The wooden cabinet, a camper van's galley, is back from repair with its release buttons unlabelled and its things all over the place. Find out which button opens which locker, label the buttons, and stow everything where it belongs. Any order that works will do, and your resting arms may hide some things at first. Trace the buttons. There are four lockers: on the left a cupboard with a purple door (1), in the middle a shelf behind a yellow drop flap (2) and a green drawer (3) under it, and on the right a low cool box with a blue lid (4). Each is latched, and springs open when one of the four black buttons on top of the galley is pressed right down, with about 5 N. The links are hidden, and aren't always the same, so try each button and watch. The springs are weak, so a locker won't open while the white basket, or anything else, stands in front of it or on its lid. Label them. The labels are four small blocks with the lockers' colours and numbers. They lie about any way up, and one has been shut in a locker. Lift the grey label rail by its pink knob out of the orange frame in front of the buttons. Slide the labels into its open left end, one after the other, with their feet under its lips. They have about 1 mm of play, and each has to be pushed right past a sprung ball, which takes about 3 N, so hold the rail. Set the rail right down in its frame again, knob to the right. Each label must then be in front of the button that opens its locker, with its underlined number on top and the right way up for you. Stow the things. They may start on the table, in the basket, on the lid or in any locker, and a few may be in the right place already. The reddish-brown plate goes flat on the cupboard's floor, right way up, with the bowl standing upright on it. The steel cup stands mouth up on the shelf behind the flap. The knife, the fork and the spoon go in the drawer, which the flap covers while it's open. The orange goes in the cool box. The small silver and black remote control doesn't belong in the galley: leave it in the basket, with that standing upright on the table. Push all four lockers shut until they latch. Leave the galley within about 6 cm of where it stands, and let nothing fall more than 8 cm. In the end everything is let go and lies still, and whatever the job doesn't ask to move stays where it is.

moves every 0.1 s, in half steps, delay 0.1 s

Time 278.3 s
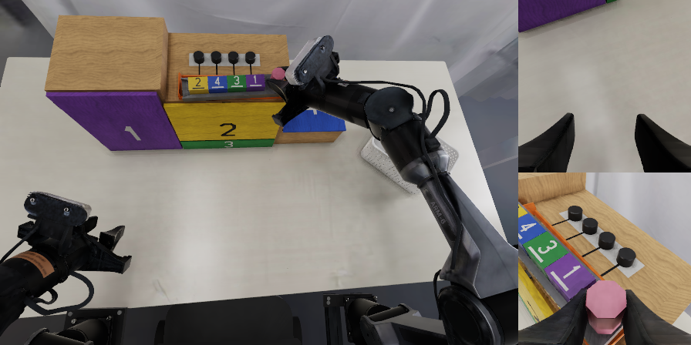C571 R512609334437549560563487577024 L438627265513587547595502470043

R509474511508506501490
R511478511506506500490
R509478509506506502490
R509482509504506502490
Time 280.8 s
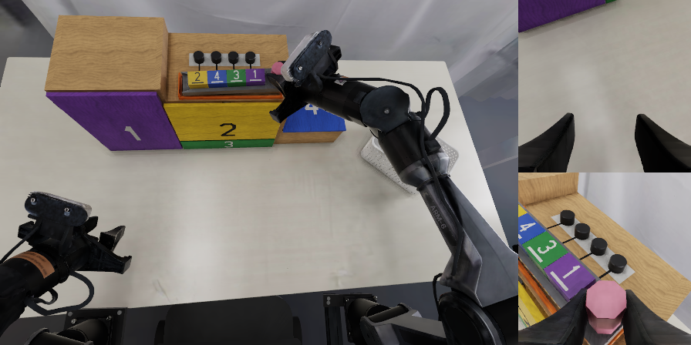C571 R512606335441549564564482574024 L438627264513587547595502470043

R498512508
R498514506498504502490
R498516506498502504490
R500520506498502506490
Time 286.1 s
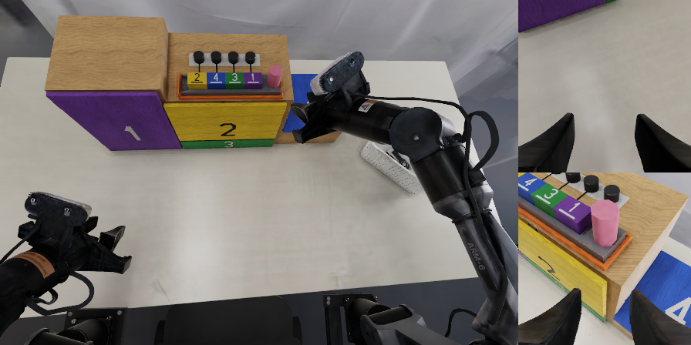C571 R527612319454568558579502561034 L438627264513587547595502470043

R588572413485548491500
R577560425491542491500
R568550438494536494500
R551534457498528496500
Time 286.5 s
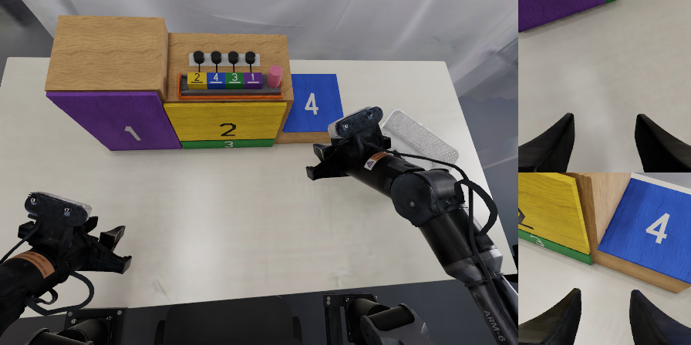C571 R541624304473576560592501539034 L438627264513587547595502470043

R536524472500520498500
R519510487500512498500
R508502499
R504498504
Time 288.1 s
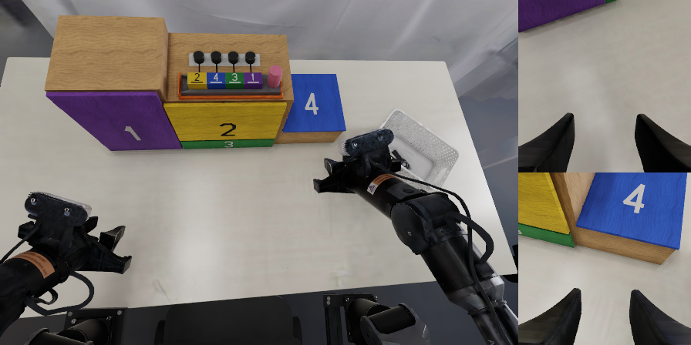C571 R547628299482577562596500529034 L438627264513587547595502470043

hold
hold
hold
hold
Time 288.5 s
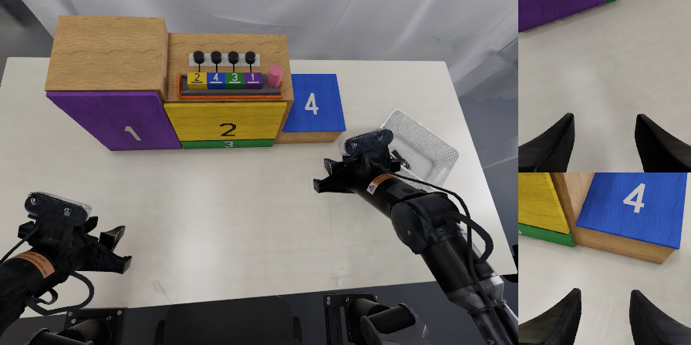C571 R547628299482577561596500529034 L438627264513587547595502470043

hold
hold
hold
hold
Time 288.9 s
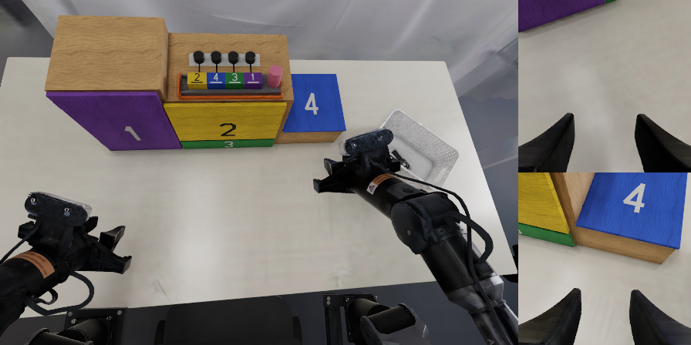C571 R547628299482577561596500529034 L438627264513587547595502470043

done
